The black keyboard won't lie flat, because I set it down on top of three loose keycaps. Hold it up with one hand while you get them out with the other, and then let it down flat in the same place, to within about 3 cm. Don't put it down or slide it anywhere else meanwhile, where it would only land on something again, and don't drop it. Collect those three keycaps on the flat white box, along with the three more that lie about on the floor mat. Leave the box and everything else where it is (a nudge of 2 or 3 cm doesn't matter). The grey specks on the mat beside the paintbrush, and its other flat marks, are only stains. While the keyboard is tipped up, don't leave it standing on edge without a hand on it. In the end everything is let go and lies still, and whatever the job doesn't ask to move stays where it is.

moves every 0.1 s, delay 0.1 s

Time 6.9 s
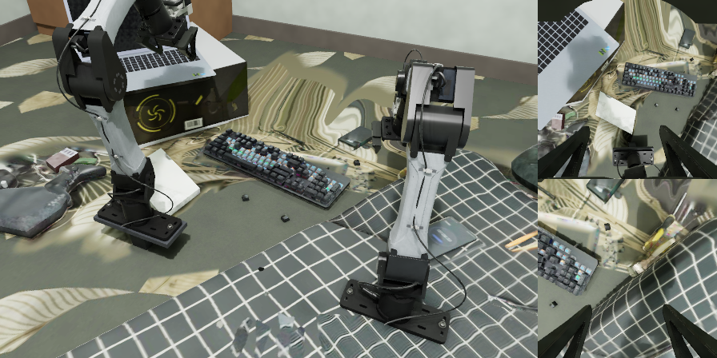C539 R574669483502594535600501492086 L441619514521590538590497457093

R486511544502493498494
R488511533501494499500
R489510534501494499487
R489508538501494499487
R484510545501492499494
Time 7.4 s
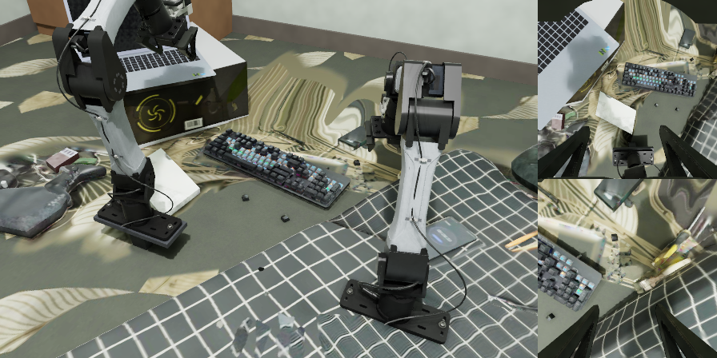C539 R570675496500594535600501498068 L441619514521590538590497457093

R485510532500493499500
R487516529499494499492
R490519531500495499492
R490523535500495499500
R490521526500495500500
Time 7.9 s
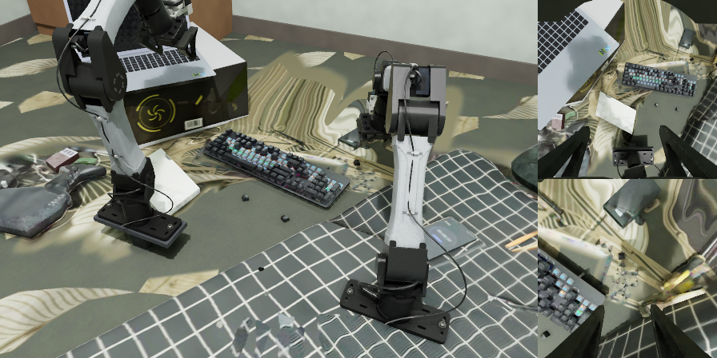C539 R566682508498594534600500504061 L441619514521590538590497457093

R492519521500496500500
R494516518501497500500
R495515518
R495515515
R494512515
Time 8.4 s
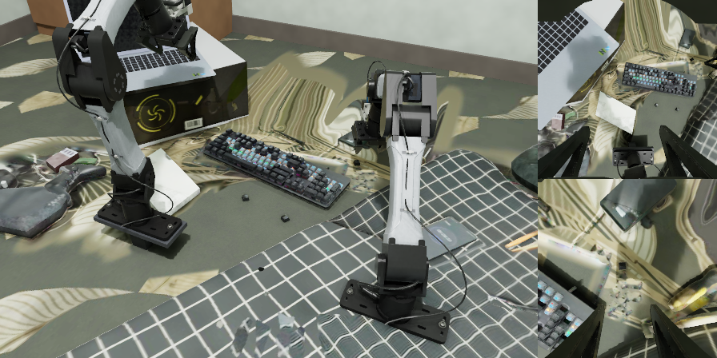C539 R565692513498595531600500507061 L441619514521590538590497457093

R494509514503498500500
R494507514503498500500
R495507513
R495508512
R495508512
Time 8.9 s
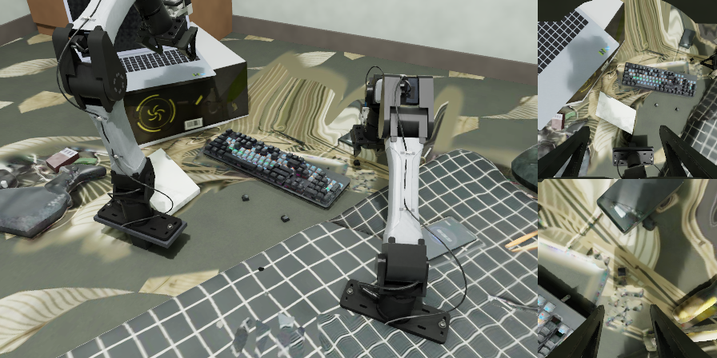C539 R565695515498595531600500507061 L441619514521590538590497457093

R495506511
R494502511
R495500510
R495499510
R495500509
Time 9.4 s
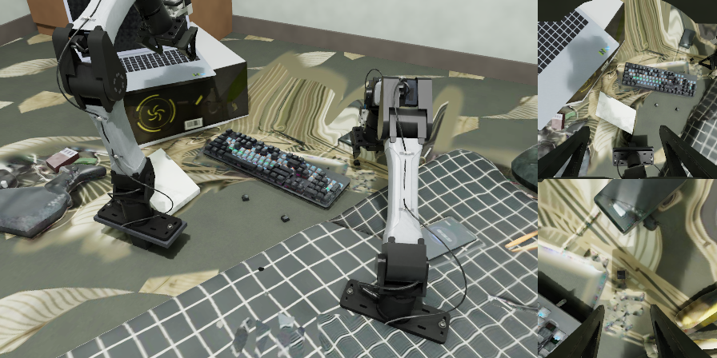C539 R565697516498595532600500507061 L441619514521590538590497457093

R495501508
R495501508
R494501508
R494501508
R495501508
R495501508
R495501508
R495501508
R495501508
R495501506
R497500504
R499499503
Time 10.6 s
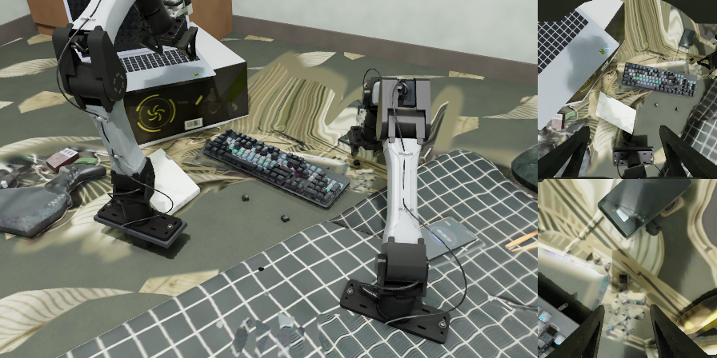C539 R563697517497595533600500508061 L441619514521590538590497457093

R500499502
hold
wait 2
R497507505
R495514509
R494519511
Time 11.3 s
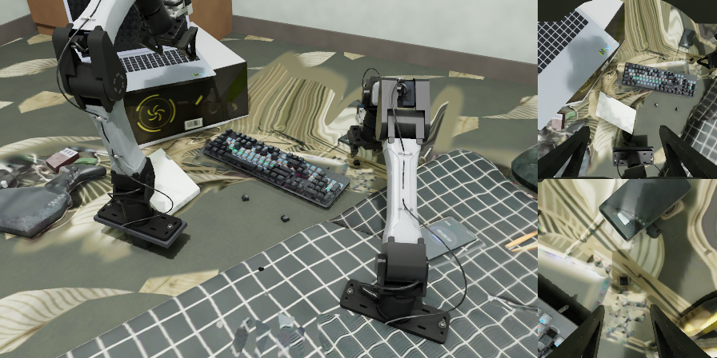C539 R563698519497594534600500508061 L441619514521590538590497457093

R494520509
R496513507
R499508506
R500505506
R500506506
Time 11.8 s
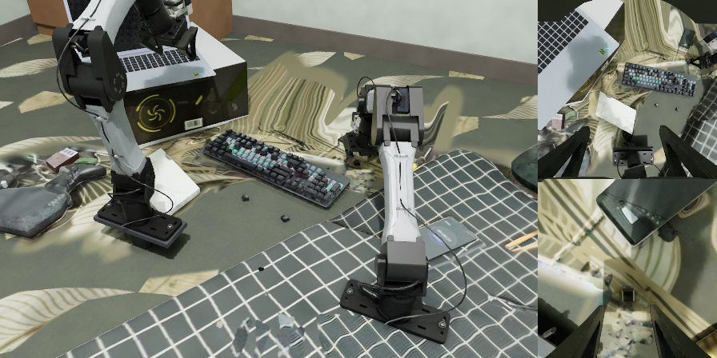C539 R562705522497594533600500510061 L441619514521590538590497457093

R500508505
R500509504
R500508504
R500506504
R500503503
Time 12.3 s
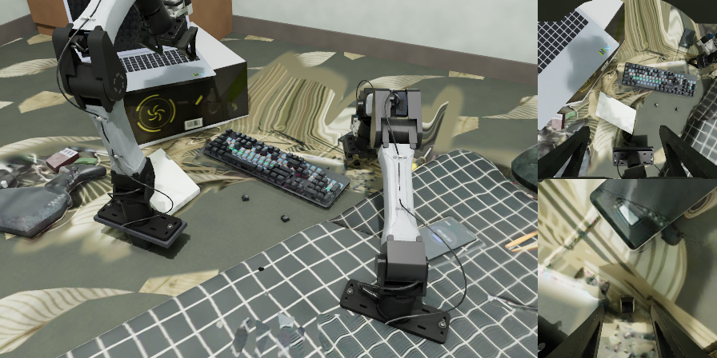C539 R562708523497594533600500510061 L441619514521590538590497457093

R500502501
R500502500
R500502500
R500502500
R500502500
R500502500
R500502500
R500502499
